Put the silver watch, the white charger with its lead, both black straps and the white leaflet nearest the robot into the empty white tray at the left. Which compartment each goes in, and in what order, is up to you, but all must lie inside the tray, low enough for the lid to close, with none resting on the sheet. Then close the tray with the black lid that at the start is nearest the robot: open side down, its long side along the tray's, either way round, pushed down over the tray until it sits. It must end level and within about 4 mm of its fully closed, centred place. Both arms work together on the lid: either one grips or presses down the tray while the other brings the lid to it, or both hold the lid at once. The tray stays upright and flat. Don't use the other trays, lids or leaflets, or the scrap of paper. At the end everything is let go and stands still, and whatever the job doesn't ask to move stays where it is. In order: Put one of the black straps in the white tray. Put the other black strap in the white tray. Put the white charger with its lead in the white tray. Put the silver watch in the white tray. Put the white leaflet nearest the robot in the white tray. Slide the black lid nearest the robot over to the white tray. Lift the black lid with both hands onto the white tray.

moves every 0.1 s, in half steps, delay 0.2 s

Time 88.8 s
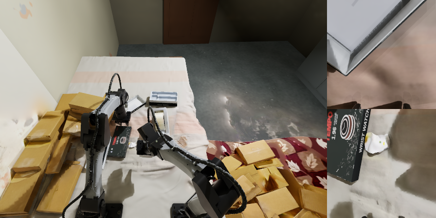C551 R474691340456584531590541515029 L442711391500600500600500497039

L502506429481506500500
L502512422479504499500
L500516421479502499500
L500516421484502500500
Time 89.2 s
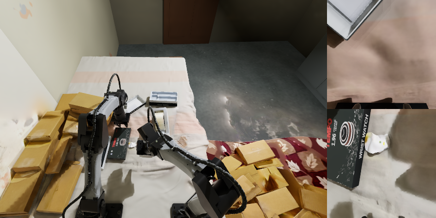C551 R474691340456584531590541515029 L441709385500600496600500496039

L500514426489502498500
L498512429494498499500
L496512437497492498500
L496514440498490499500
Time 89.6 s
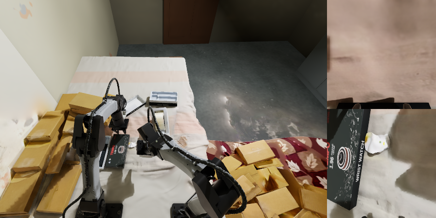C551 R474691340456584531590541515029 L440709374499600490600500496039

L498516441498488499500
L502516438497490498500
L505516438497492498500
L506516436497494498500
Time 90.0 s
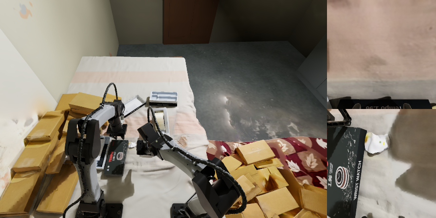C551 R474691340456584531590541515029 L439709365499600491600501498039

L507516434497496498500
L506516436
L508516435
L507516434495496497500
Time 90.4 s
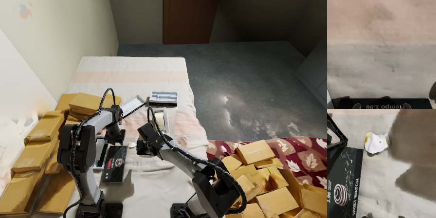C551 R474691340456584531590541515029 L439708354499600492600501500039

L506518431494496499500
L506518450494496499500
L507518469494496499500
L506518482494496499500
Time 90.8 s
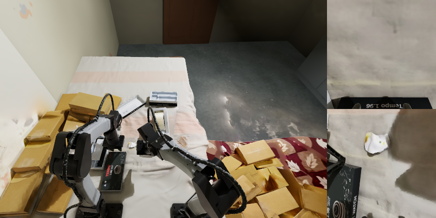C551 R474691340456584531590541515029 L439708347499600492600501500039

L505518484492496498500
L504518481492498498500
L504518481492498498500
L503518483494498499500
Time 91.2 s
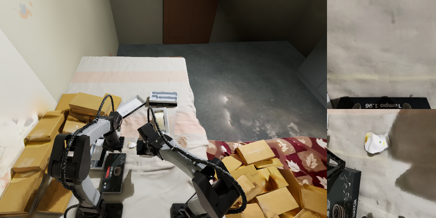C551 R474691340456584531590541515029 L439708346499600493600501500039

L504512489494498499500
L504508493
L504506498
L502506497
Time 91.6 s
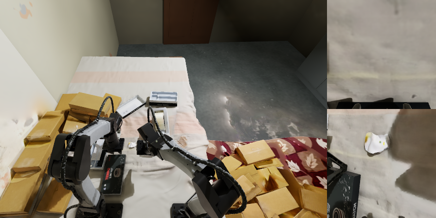C551 R474691340456584531590541515029 L439709344499600491600501501039

L501506498
hold
hold
hold
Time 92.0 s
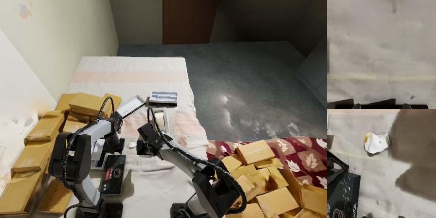C551 R474691340456584531590541515029 L440710344500599490600500502039

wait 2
R469506470491500504500 L500462504
R439514438482498508500 L499426506
R404524399469496514507 L488414470524502484509
R387530381459498515507 L475416425544504468509
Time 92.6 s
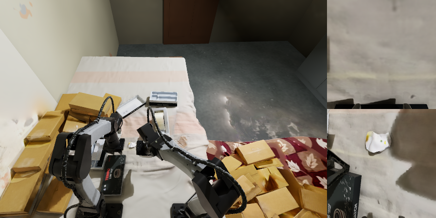C551 R470691337455585528589542516029 L440707345500599489600500502039

R399524396460502516505 L463438378563508453517
R417516420466504515500 L462458380576512447512
R445496463480508514500 L478480415571518454512
R465486488490508513500 L494486440562526462506
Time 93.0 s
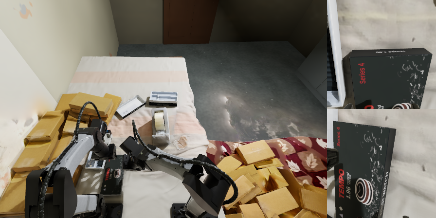C551 R456698318451587509587548512037 L433697326518597514598481505058

R476482502497506510500 L512486477542530476500
R479484504498504508500 L520490493527528486500
R482486503499502506500 L524492503518526492500
R482486503499502506500 L517496503512516495500
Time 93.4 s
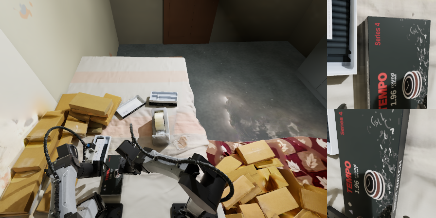C551 R454698316449586507586550508037 L429696318531589534595468499063

R485488502 L512498503511512497500
R490492501 L511500502508508498500
R496496500 L506498501507506500500
L502496504504502500500
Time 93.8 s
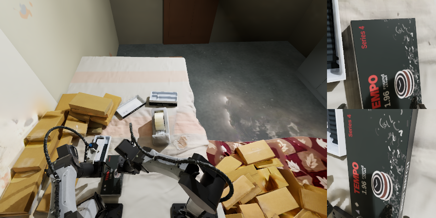C551 R452696317447585508585552506037 L431695319536587535593466490063

L501496503
hold
hold
hold
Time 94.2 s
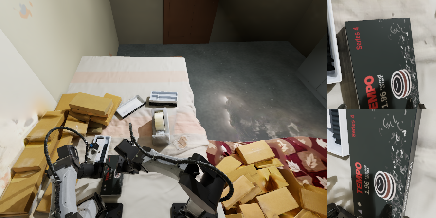C551 R452696317447584507585553506037 L432695319537586536593465488063

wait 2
R500524500 L496522491488498500496
R500544500 L492544482477498500500
R501560498 L491560483479498499500
R507570497 L490568489485498502500
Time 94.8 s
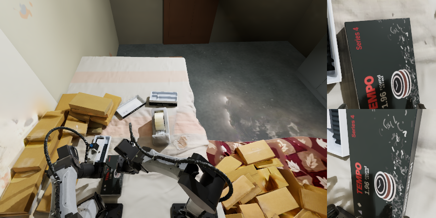C551 R451697317447584508585553506037 L432696318537586535593465488061

R502556497 L492556498494500506500
R496542500 L492540505501500510500
R495522501 L489524507502500508500
R500514500 L489516507500498507500
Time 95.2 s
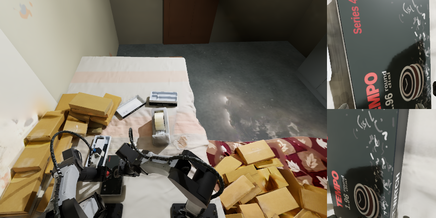C551 R451706317448585506585552506037 L433705315540587527592461491060

R505510499 L488510505499498506500
R508512498 L490508501497498505500
R510514494 L491508499495498504500
R510514494 L492508498495498504500
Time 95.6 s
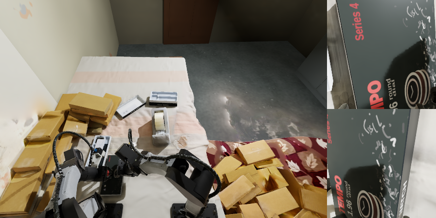C551 R449706317446584508584554507037 L433706317539587529592462489060

R510512494 L492508498497498505500
R505506499 L494504499
L497502498
hold
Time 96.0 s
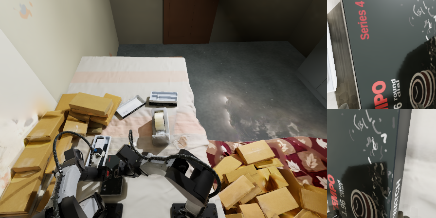C551 R451708317447584507585553506037 L432707316538588528593464490060

hold
hold
hold
hold
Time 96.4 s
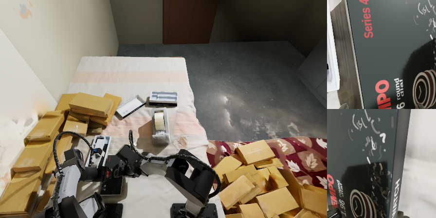C551 R451708317447584507585553506037 L432708316537589527593464491060

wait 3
R497502501 L504502500
R493504500 L509504501
R488506500500500500495 L511504502500500500495
R486504501502500501495 L510502503500498500495
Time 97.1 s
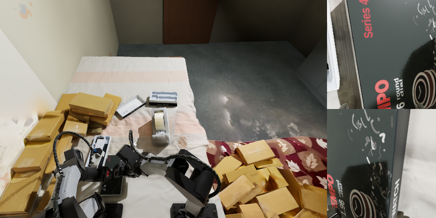C551 R451708316447584507585553506037 L433708316537589527593464491060

R482500503502500501493 L510502506500498500492
R477496507 L511502504500498500492
R482496508503500507500 L508500502501500494494
R484496507504500509500 L506496501502502485500
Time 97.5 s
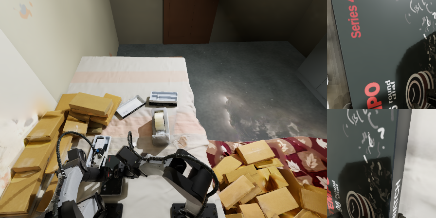C551 R450710316447585506585553506029 L434708316536589527593465490052

R485496505502500515500 L508494502503506476500
R488496505503498518500 L511492502502510469500
R491496507502498520500 L512486503504512470500
R492494505500498519500 L514482504506514471500
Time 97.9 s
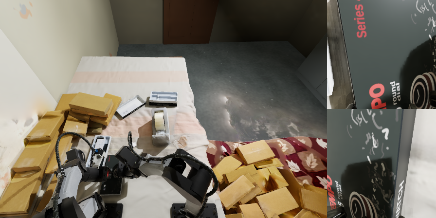C551 R449710316445583507583555507028 L433709316538588527592462492048

R492494502501498514500 L515486502508512479500
R492494502501498510500 L517486503507510484500
R491494504500498507500 L517488503507508488500
R492494505500500507500 L517488503505506487500
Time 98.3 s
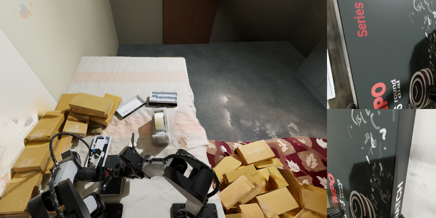C551 R449710316440579507580560507029 L433709316547585525588454490048

R492494505501498505500 L517488503505504487500
R492494502 L517488503504504486500
R492494502 L517488503504504486500
R493494503 L517488503503502488500
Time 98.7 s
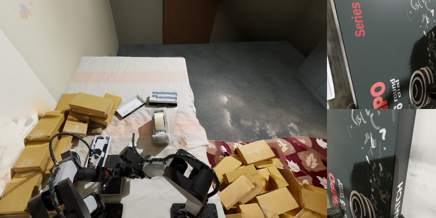C551 R449710316439579507579561507029 L432709316548584525588454488048

R493494503 L517488503502502489500
R493494503 L515490502502500489500
R492494502 L513490501501500491500
R493494500 L513492498501500491500
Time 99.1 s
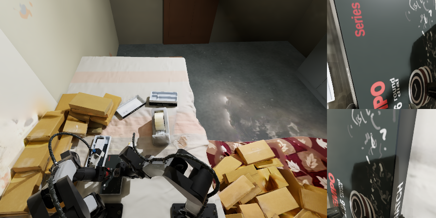C551 R449710316439579507579561506029 L433709317549583525587453486048

R493494500 L513492498500498493500
R493494500 L514494497500498493500
R491494499 L512494495500498493500
R491494499 L511494497500498493500
R491494499 L511494497500498493500
R491494499 L512494495500498493500
R491494499 L512494495500498493500
R491494499 L512494495500498493500
R491494499 L512494495500498493500
R488486500 L515486498500498493500
R485476502 L520476498500498493500
R485468502 L520468498500498493500
R486460501 L520462498498498492500
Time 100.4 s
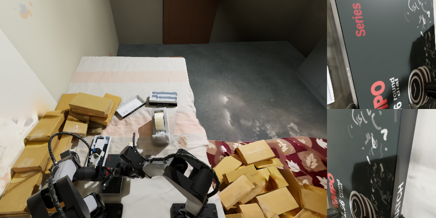C551 R449710317439579507579561506029 L433708317549583526587453486048

R485454498 L517464494494498490500
R485448498501498505500 L518466492494498490500
R481444500503498507500 L514468492495498492500
R477438503504496509500 L509472493495498497500
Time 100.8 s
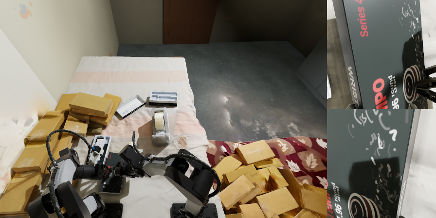C551 R450709317440580507580560505029 L433703318550582528586452484048

R471434510505498512500 L500474496493498500500
R466430515506498513500 L494478499492498502500
R459430527509498517500 L483484509492498505500
R454432535509498520500 L475490515493500508500
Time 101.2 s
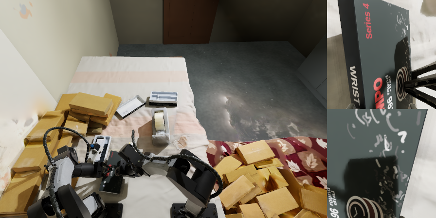C551 R450707317442581505582558504029 L435698319553580529585449483048

R449440542509498520500 L467500520492500509500
R445448546509498520500 L461508523494500515500
R442454547508498521500 L455514525494500518500
R441456549510498522500 L452516525495500520500
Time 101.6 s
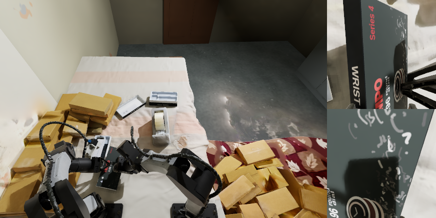C551 R447704320441580507581559503028 L432694324555579529584448483048

R438456549511498521500 L449518528495500525500
R436456553513498517500 L447520531495498532500
R436454553512498514500 L444522532495498536500
R438456554512498514500 L442524531494496538500
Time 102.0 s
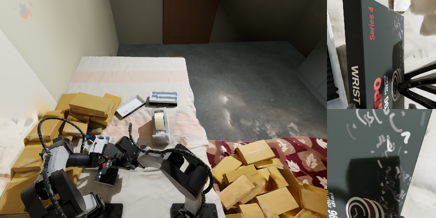C551 R443704326439579508580561502028 L429693329554579530584449482048

R440456550513498513500 L442526531492494537500
R442458551512498512500 L442526531491492539500
R443458552513498510500 L442526531491492539500
R443456552513500510500 L438524533493490540500
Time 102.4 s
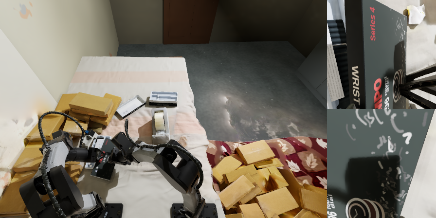C551 R438705332439579509579561502028 L424693335546583532589458480048

R445458549513500510500 L440524530492490537500
R448458548513500510500 L441524528492490537500
R459458538513500510500 L450522517492490530500
R467456529513500510500 L460520509492490525500
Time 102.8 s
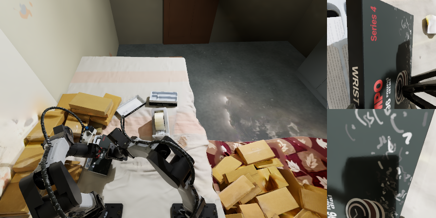C551 R432705338440579510580560502028 L419694341537587533593468481048

R473456521513498510500 L465518500491490523500
R474456520512498512500 L465518500491492523500
R474456520512498512500 L466518498491492523500
R474456520512498512500 L465518500491492523500
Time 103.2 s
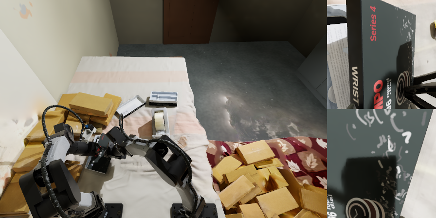C551 R431705339440580511580560502028 L418694342535587534594470482048

R475458518510498511500 L468516499492494521500
R477464515508498510500 L474514496493494516500
R483474509507498509500 L482512494493496512500
R488484500503498507500 L491508492494498506500
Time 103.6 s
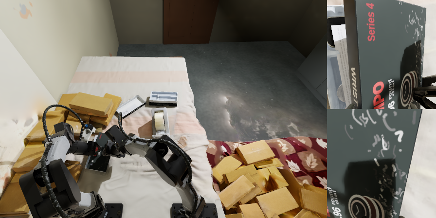C551 R430703341439578513579561504028 L415695343529590534596475484048

R492490498 L497506493
R495492497 L500504496
R496494495 L502502497
R496494495 L502500497
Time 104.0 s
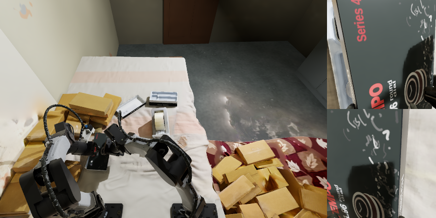C551 R429701342438577514578562505028 L414696343525592532597479486048

R496494495 L504500498
R498494496 L504500498
R498494496 L504500498
R498496496 L504500498
R498496496 L504500498
R498496496 L502500497
R498496496 L504500498
R498496496 L504500498
R498496496 L504500498
R494504499495502501500 L500508500494502499500
R492510502489504503500 L495514504489504498500
R489518503485506502500 L493520508484508500500
R486524508483508501500 L492520509484510500500
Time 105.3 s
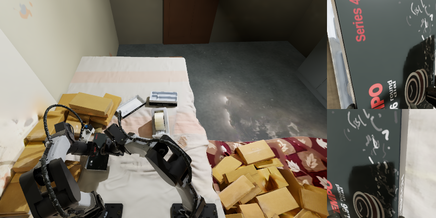C551 R428701342437577514578563505028 L413697343525592531597479486048

R488526512487506499500 L496508507490508501500
R493528512490506497500 L501500505496508502500
R498534511492504493500 L506494501497506501500
R501534510494504494500 L509494501498506499500
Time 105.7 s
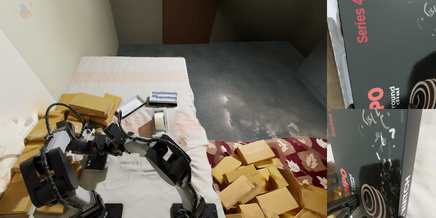C551 R427699342435575511576565500028 L411701344525594524597478487048

R500534512495504492500 L509492501498506499500
R503534511495504492500 L511494502499506497500
R504532509497504493500 L512494500499506497500
R507530509497502493500 L514496499499506495500
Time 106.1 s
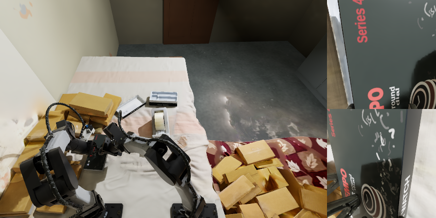C551 R426700342434575510575566499028 L410701344524594523597479487048

R505526508497502493500 L513496498499504495500
R503518507499502495500 L511496497
R504512505 L511496497
R504504505 L510498499
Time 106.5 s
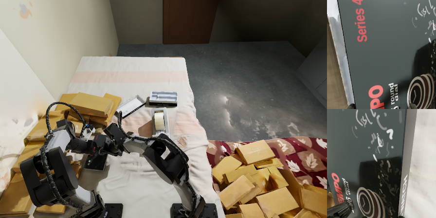C551 R426703342436576509576565498028 L411700344524594523597479485048

R502498504 L507498500
R502498504 L507498500
R501498505 L504500500
R501498505 L504500500
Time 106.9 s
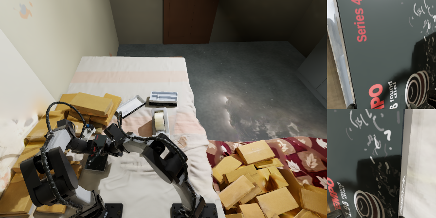C551 R426704342437577509577564497028 L411700344525594522596479485048

R500496504
R498496503
R498496503
R496496502
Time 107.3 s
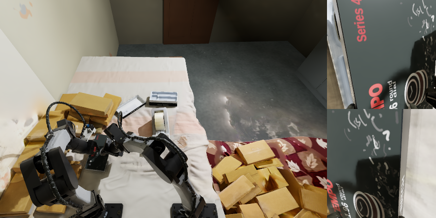C551 R427704342438578509578563496028 L412700344526594522596477484048

R497496501
R497496510 L500502507
R494498518 L500502516499498502500
R495498525499496502500 L498502522
R495498527 L499502525497496501500
R489496522500494504500 L494504522497494501500
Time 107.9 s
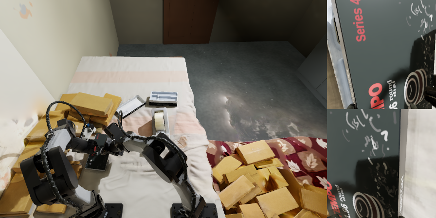C551 R427704344438578510578562496028 L412700345526594522596477484048

R486494515500494504500 L489506519496494502500
R479492508500494504500 L483506513496494502500
R476492502500494504500 L477504507496496502500
R472490497499494506500 L473504503
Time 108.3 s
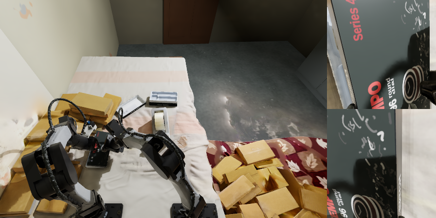C551 R426705349439579510579561495028 L411700349527594522596476484048

R467490492500494507500 L469506498
R472490488499494506500 L475506495
R478492487500494504500 L481508493
R483492485500494504500 L487506495
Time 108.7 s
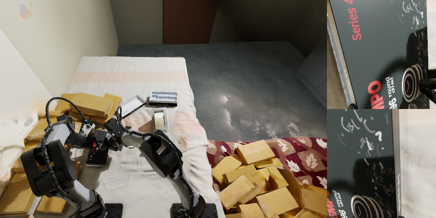C551 R424705350439578510578562496028 L409699350527594522596475486048

R485492486500494504500 L487506495
R485492486500494504500 L487506495
R485492486500494504500 L487506495
R485492486500494504500 L489506496
R487492487500494504500 L490506497
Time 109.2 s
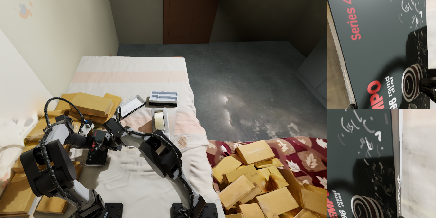C551 R424705350439579510579562496028 L409699350527594522596475486048

R488492488500496504500 L492506498
R490494489500496504500 L492506498
R491494492 L494504499
R492494493 L495504497
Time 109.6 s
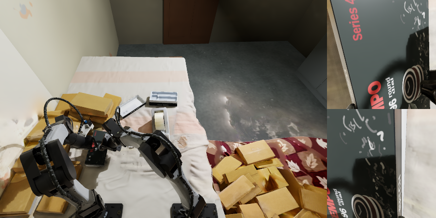C551 R423705350439578509579562496028 L408700350527594522596475486048

R492494493 L495504497
R492494493 L495504497
R492494493 L495504497
R492494493 L495504497
R492494493 L495504497
R492494493 L495504497
R492494493 L495504497
R492494493 L495504497
R491494495497496501500 L494510499497500501500
R489496496496496495500 L491516499495500497500
R488496497495496492500 L490520501493500491500
R490498497494498490500 L493520500493500489500
R495502497495498488500 L500518500495500485500
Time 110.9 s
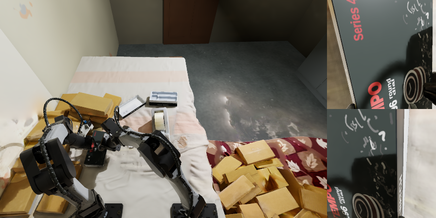C551 R422705350440579508579561496028 L407701350528594521596475487048

R500508500495500485500 L505514499496502484500
R504516500494500483500 L510510499495502481500
R508522502492502482500 L514508499496502479500
R512524500496502484500 L517502499498502485500
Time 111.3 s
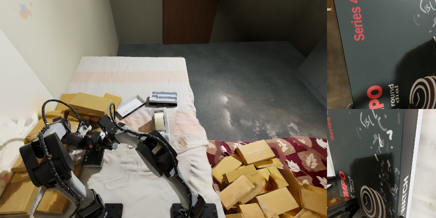C551 R419702350442581505581558496028 L404705351531593518595471488048

R513524498498502487500 L518500497498502487500
R514522497499502490500 L518496497499502490500
R513520498499502490500 L518494497501502491500
R513520498499502490500 L518494497501502491500
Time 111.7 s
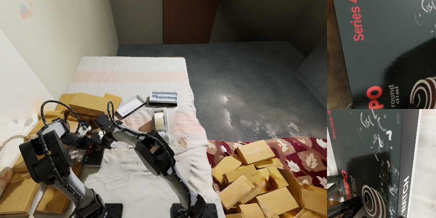C551 R418703350445583503583555495028 L403707351535592517594467489048

R513520498501502491500 L518494497500502493500
R513522498500502493500 L516494496500502493500
R513522498500502493500 L516496496500502493500
R513522498500502493500 L516494496500502493500
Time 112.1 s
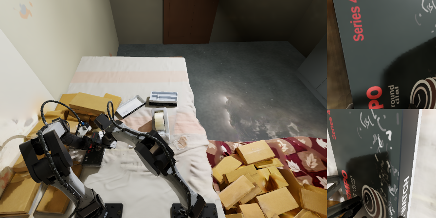C551 R419703350446584503584555495028 L403707351535592517593466488048

R513522498500502493500 L516494496500502493500
R513522498500502493500 L516494496500502493500
R513522498500502493500 L516494496500502493500
R513522498500502493500 L516494496500502493500
R518526497500502493500 L519496495500502493500
R522530494500502493500 L523496493500502493500
R526536495502502492500 L527496493501502494500
R530540492502502492500 L531496491502502492500
R532536493502502492500 L534496490502502492500
R533528492502502492500 L536494491502502492500
R531518495501502494500 L533492492501502494500
